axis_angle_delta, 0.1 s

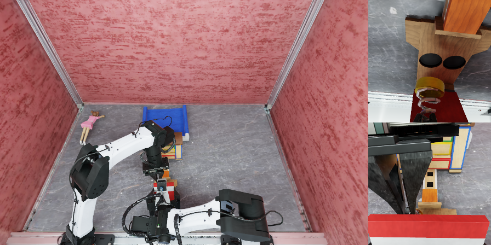R 172 15 104, 91 5 -42, 6 -100 0, 78. L 218 42 97, -41 -9 -91, 21 -98 0, 8. Camera -126 -62 893, 64 0 -77, 0 -100 0

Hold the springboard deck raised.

right position: 0.0 0.0 0.0; gripper: 7.5
left position: -0.6 -0.8 -0.5; rotation: 0.84 0.54 -0.02 2.5; gripper: 0.6
